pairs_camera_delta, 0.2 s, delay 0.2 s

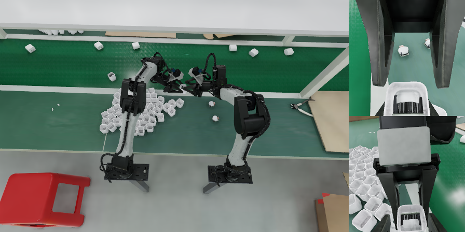R 62 -160 982, -91 -10 41, 31 -81 50, 41. L 41 -148 1022, 89 40 23, -26 84 -47, 34. Camera 940, 1 -46 -89

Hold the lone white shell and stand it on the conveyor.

R: position x=+6 y=+85 z=-15 rotation rx=-2.9 ry=+20.4 rz=+21.6 grip=+1 | L: position x=-10 y=-69 z=+37 rotation rx=+0.7 ry=-17.9 rz=-22.8 grip=-10
